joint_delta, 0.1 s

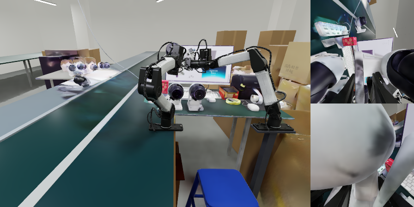R joints 51 116 98 13 -16 23, 353 205 310, 38 92 -10, 83 -38 -41, 56. L joints -27 41 49 -29 -30 -91, 271 266 297, 95 8 -31, 32 -14 94, 38. Camera -857 344 489, 93 3 -37, 3 -100 0

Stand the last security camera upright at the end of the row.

R501498501504506503461 L456395459480517529499
